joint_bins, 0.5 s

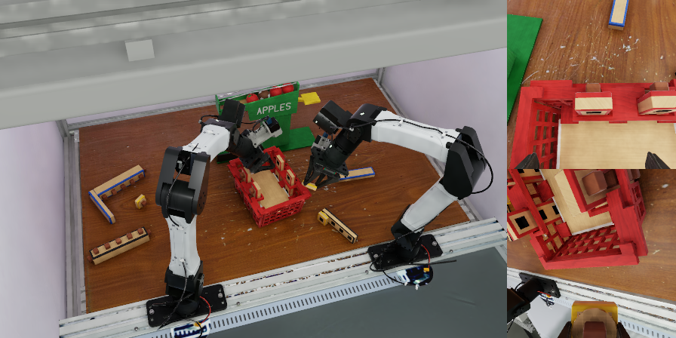R joints 40 75 65 -61 -25 56, 174 -79 176, -2 51 -86, -24 -84 -49, 30. L joints -31 99 75 -33 32 39, 318 9 152, 11 -69 -71, -99 -17 1, 71. Camera -598 311 1164, 65 -19 -74, -27 -96 1

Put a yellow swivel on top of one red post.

94 143 134 121 93 157 0 128 128 128 128 128 128 202
